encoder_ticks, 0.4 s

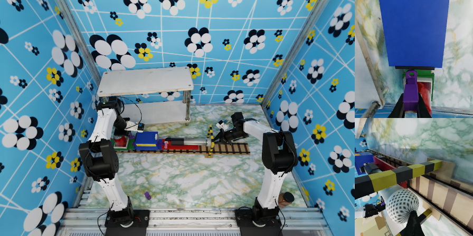R joints 5 116 79 -46 -49 9, 375 -141 76, 1 76 -65, -1 -65 -76, 0. L joints 9 110 101 -75 9 102, 386 340 151, 12 -13 -98, -99 5 -13, 17. Camera -115 62 894, 64 1 -77, 0 -100 -1
2105,3369,2943,1526,1487,2152,0,2152,3296,3195,1195,2147,3207,17

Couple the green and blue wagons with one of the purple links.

2105,3369,2943,1526,1487,2152,0,2139,3344,3182,1201,2139,3186,3
